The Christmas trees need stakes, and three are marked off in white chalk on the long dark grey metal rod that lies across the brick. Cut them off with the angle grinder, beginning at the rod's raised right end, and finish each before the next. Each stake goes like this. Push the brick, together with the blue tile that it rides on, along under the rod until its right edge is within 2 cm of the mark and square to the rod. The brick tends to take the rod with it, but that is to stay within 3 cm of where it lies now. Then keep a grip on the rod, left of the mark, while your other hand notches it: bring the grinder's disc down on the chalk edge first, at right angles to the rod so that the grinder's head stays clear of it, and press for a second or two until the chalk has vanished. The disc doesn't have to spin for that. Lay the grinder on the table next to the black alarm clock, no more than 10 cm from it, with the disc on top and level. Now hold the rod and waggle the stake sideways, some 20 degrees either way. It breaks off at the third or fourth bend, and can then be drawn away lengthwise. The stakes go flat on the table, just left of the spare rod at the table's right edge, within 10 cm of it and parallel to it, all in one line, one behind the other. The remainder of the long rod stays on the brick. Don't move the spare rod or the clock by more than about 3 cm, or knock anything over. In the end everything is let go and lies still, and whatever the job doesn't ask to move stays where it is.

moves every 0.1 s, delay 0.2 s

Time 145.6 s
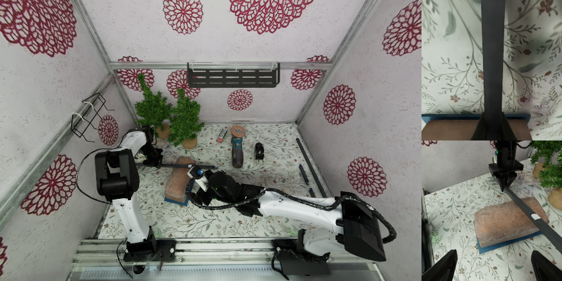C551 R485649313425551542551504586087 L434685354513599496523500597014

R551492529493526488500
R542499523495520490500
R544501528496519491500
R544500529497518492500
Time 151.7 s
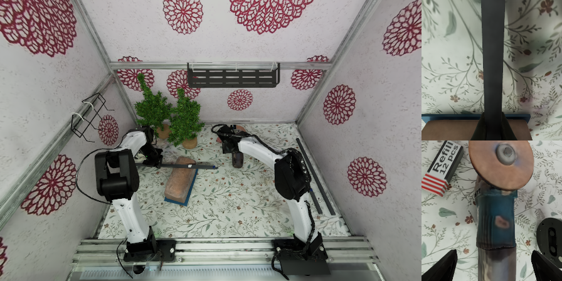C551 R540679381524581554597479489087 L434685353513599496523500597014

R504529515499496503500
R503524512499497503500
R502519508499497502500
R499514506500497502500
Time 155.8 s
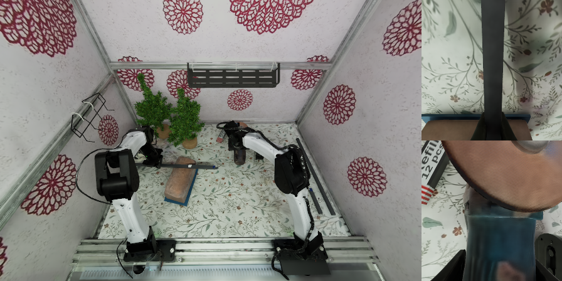C551 R545678388521583552598481492063 L434685353513599496523500597014

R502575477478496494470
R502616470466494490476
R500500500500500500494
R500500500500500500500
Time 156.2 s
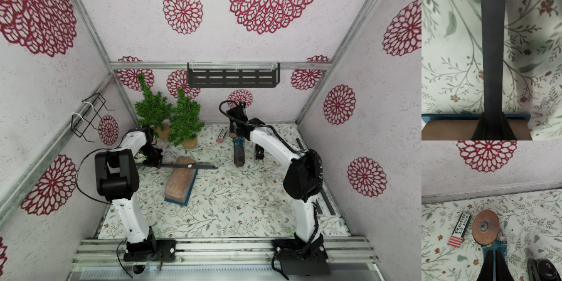C551 R544652397518564574598493483003 L434685353513599496523500597014

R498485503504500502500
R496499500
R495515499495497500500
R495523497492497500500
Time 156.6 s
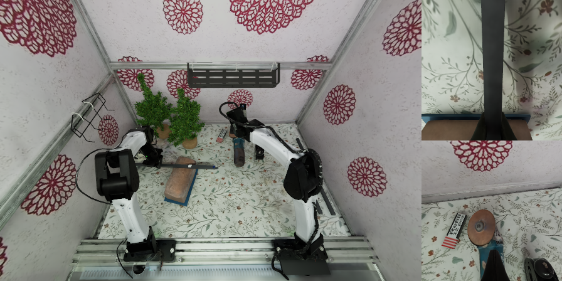C551 R545650397521562576598492480000 L434685353513599496523500597014

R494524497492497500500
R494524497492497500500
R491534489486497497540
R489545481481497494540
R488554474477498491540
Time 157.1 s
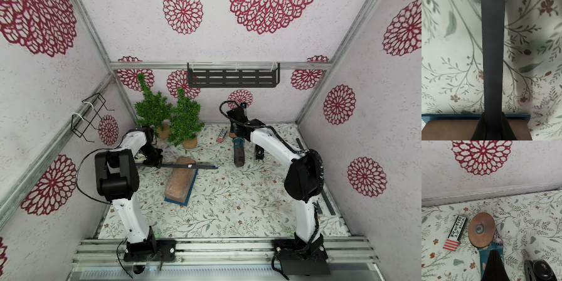C551 R545649397521561576598492480007 L434685353513599496523500597014

R486560467475498489540
R486561463475498488540
R490558463475499488522
R496546471480500491506
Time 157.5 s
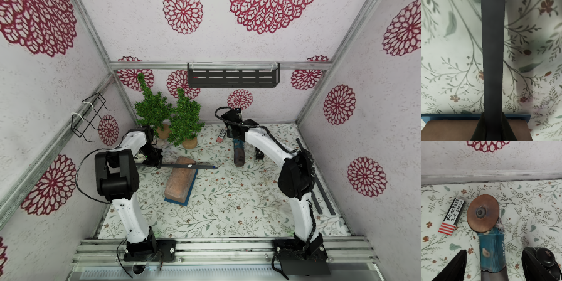C551 R542658392523571567597483484073 L434685353513599496523500597014

R498541473482501491500
R500538474483502492500
R498537475484501492500
R498535478485501493500
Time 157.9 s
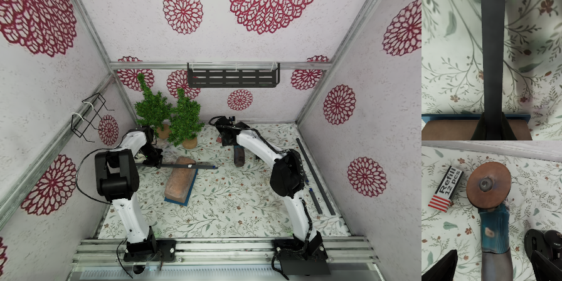C551 R539668385529578555596473489087 L434685353513599496523500597014

R501534482487501494500
R503531487489501495500
R505530489490501496500
R504529491491501496500
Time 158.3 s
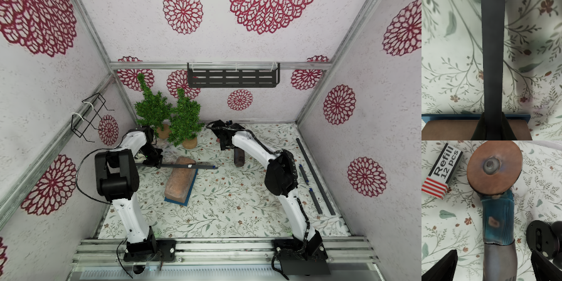C551 R538673382533581549594468491087 L434685353513599496523501597014

R504529492491500497500
R505528493492501497500
R505528493492500497500
R504527493492500496500
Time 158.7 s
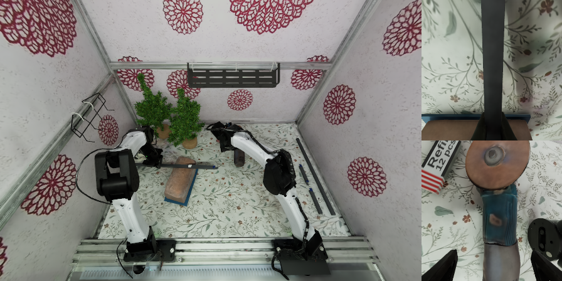C551 R538676382534582547594466492087 L434685353513599496523501597014

R504526492492500496500
R503525492492500497500
R503521492493500497500
R503519492493500497500
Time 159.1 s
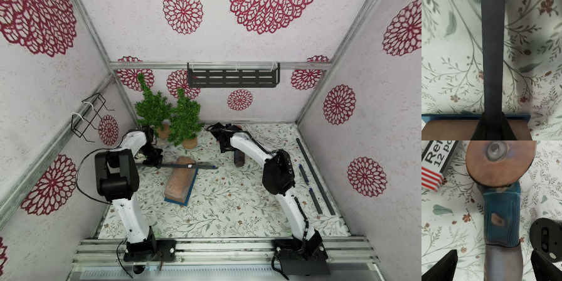C551 R538678381534582546593465492087 L434685353513599496523501597014

R503518492494500497500
R503516493494500498500
R503511494496500498500
R502506496
